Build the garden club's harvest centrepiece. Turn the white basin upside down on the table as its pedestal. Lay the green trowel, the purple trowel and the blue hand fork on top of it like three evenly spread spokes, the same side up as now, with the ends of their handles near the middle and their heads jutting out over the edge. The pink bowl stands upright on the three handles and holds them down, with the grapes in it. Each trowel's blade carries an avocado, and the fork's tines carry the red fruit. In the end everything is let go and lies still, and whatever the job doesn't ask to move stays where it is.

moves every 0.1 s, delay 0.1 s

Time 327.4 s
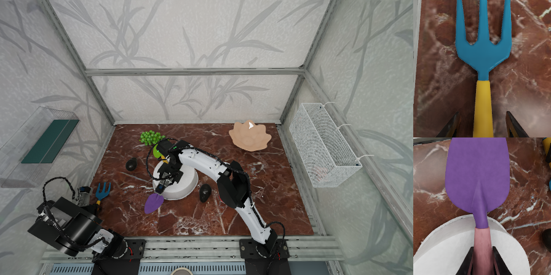C550 R451698339456586476413465535021 L369718323500586551600495508051

R500508503 L501503502
R501508503 L502504501
R501508502 L502504501
R502508502 L503504500
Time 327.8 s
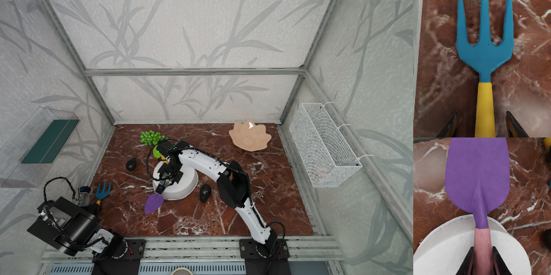C550 R451698339455586476413465535021 L368718324499586551600496508051

R502507502 L503503500
R501506501 L502502500
R500503501
hold
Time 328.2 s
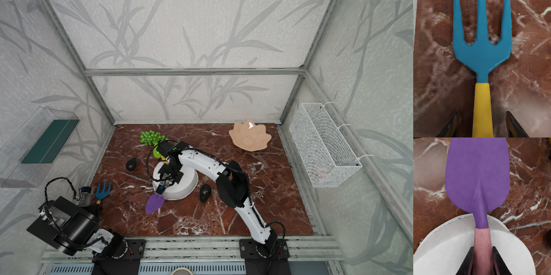C550 R451700340457587477413466535021 L369719324500586551600496507051

hold
hold
hold
R500499500500501500536 L500500500500500500460
R500499500500501500536 L500500500500500500460
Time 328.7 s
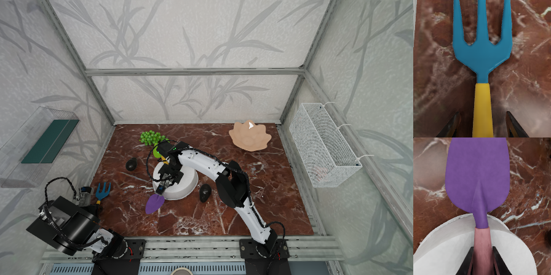C550 R451700340457587477413466536026 L369719324500586551600496507042

R501500499500500500524 L500500500500500500477
R508504497499500496500 L500500500500500500490
R508505496499500496500 L500500500500500500490
R508504497499500496500 L500500500500500500490
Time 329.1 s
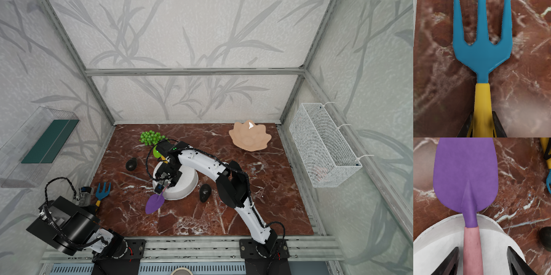C550 R449699341453586479415462535055 L369719324500586551600496507021

R509498497499500496500
R510491498499500496500
R511481499498502497500
R510471502497505500500
R506464507496510505500
